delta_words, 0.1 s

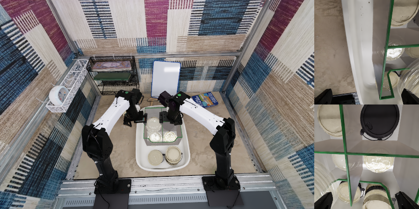R 55 706 440, -14 99 8, 99 14 1, 80. L -131 706 435, 14 99 -5, 99 -14 0, 92. Camera 891, -2 77 64, 100 2 0

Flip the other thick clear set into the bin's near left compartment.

R left 4 down 5 near 5 tipaway 1 cw 1 open 1 L right 3 down 5 near 5 ccw 1 open 1
